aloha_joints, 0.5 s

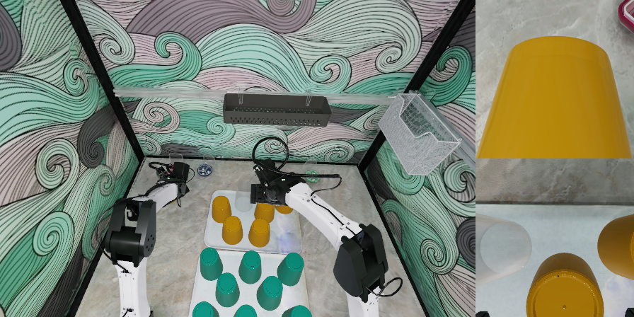R joints 33 120 108 -52 11 31, 442 -53 137, 48 6 -88, 2 -100 -6, 86. L joints -3 124 87 -26 -30 -40, 502 356 39, 42 47 -78, 71 -71 -4, 83. Camera -46 39 852, 69 3 -72, 5 -100 1
[-0.059, 2.160, 1.517, -0.460, -0.520, -0.703, 0.89, 0.583, 2.097, 1.877, -0.903, 0.200, 0.536, 0.93]

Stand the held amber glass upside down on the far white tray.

[-0.065, 2.075, 1.518, -0.498, -0.481, -0.651, 0.45, 0.507, 1.854, 1.613, -0.692, -0.167, 0.677, 0.94]
